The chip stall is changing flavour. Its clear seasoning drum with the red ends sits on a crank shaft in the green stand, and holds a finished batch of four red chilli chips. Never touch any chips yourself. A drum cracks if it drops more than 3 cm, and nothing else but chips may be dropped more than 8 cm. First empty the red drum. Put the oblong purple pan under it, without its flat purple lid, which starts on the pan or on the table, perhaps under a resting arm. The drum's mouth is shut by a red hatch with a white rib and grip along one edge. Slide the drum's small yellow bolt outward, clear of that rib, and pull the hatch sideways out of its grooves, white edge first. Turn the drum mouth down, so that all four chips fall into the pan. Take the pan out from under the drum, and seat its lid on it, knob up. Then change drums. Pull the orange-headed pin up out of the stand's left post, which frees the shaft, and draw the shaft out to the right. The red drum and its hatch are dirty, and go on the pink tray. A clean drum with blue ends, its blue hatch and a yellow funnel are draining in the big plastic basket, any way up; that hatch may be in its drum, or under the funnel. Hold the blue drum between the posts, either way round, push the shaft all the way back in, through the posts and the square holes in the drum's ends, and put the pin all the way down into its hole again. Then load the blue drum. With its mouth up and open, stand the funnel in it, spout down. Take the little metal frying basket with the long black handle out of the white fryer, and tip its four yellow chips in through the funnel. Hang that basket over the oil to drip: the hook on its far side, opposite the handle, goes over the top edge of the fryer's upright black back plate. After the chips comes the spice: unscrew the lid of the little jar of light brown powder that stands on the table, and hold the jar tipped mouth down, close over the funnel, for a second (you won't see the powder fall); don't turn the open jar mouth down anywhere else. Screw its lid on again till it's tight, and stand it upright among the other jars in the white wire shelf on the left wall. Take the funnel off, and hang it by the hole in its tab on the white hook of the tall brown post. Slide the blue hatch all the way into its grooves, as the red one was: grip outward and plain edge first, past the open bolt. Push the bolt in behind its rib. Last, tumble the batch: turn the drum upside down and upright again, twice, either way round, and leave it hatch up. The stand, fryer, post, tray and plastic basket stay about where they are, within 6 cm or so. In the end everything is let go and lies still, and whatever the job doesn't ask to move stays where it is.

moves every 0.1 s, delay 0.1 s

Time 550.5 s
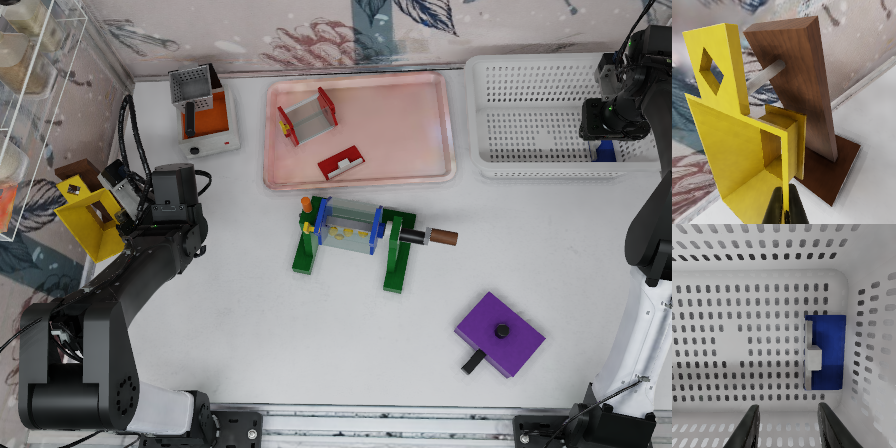C566 R606709380501596529600501495041 L390693338416541534549534580002

L504502492491507493499
L505502491489508492499
L506501491490508492499
L507501491491508493499
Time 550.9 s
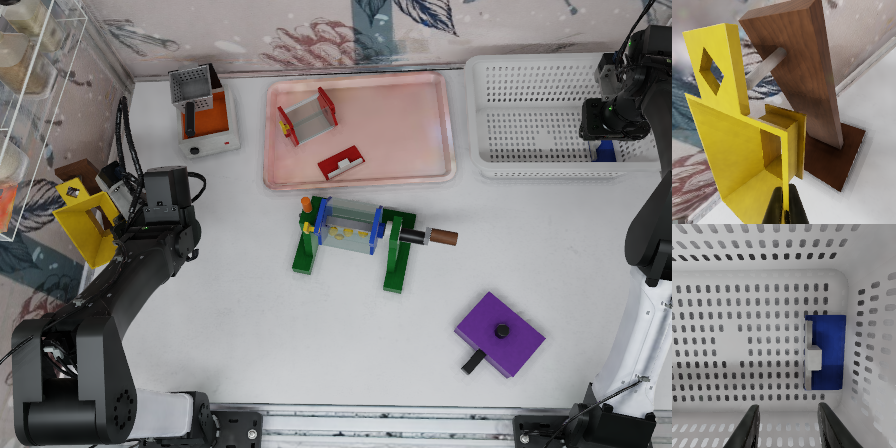C566 R606709380501596529600501495041 L390693336419548534554539574002

L507499491494506495499
L507496492496504497499
L506492493499502498499
L505490493
